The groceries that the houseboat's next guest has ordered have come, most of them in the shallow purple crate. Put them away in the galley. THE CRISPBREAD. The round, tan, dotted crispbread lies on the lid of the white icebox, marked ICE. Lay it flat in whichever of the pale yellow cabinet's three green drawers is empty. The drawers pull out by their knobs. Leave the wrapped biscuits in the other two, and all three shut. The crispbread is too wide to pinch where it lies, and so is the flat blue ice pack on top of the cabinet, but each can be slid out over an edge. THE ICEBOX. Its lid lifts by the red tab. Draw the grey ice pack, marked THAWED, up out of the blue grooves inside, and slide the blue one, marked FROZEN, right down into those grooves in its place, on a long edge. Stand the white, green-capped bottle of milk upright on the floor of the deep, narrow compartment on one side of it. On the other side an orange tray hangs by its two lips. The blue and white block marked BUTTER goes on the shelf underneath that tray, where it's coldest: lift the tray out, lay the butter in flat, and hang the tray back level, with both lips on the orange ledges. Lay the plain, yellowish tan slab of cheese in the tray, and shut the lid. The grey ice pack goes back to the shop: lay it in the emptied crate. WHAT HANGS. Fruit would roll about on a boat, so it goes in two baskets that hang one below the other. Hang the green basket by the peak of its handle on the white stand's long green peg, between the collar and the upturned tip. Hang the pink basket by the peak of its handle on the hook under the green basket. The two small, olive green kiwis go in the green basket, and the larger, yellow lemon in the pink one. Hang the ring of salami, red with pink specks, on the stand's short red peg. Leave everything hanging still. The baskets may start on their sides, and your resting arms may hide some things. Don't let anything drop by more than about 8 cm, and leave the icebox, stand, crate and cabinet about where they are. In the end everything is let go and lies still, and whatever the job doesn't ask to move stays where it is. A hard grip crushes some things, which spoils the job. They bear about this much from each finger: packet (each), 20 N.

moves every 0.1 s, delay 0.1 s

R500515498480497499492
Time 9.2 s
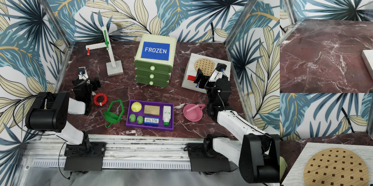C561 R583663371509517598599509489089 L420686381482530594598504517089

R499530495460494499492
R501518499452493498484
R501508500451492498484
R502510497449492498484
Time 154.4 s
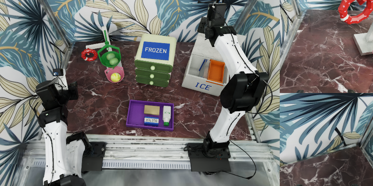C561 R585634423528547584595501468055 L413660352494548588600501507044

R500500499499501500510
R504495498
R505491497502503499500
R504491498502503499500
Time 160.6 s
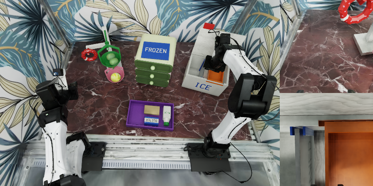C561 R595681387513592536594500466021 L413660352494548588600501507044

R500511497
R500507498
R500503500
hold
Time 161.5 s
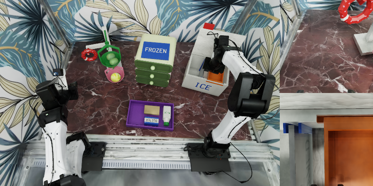C561 R595683386513593535594500466018 L413660352494548588600501507044

R500500500500500500490
R500499500500500500491
R500499500500500500493
R500499500500500500495
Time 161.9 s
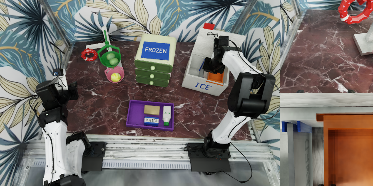C561 R595684386513593534594500466003 L413660352494548588600501507044

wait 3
R500490495498500500504
R500481490496500500500
R499464489496500500500
R499450490
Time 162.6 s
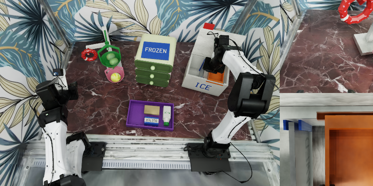C561 R595681385512594533594499467003 L413660352494548588600501507044

R491449474499500500500
R484454456501499500500
R474461434
R467465423502498500500
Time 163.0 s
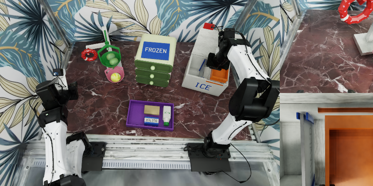C561 R592668376512594532595500468003 L413660352494548588600501507044

R460478425504498500500
R458492430505499500500
R456518447506499500500
R454536463507499501500
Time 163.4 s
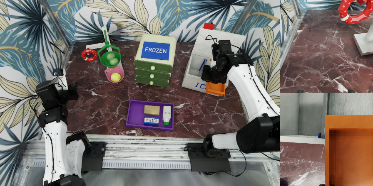C561 R576665353508593536597501476003 L413660352494548588600501507044

R456553480507499502500
R456559494509500503500
R465557503510501503500
R473554507510501503500
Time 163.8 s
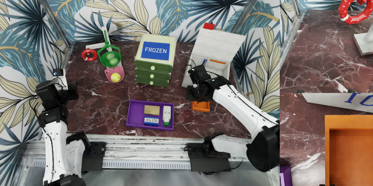C561 R562688342505594534599501484003 L413660352494548588600501507044

R486544511509502502500
R493536511507502501500
R497523510506502500500
R499517506505502499500
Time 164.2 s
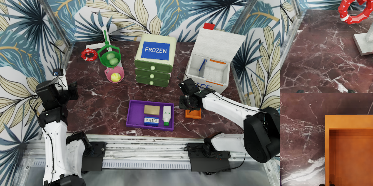C561 R559704341505594533599500484003 L413660352494548588600501507044

R500507505504502499500
R500501505504502499500
R499498505504502499500
R500498504504502499500
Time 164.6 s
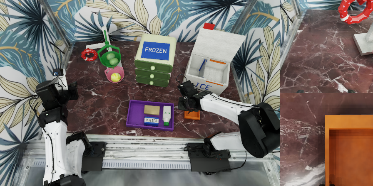C561 R559706341505594534599501484003 L413660352494548588600501507044

R500498503503502499500
R501498502503501499500
R501498502
R501498501
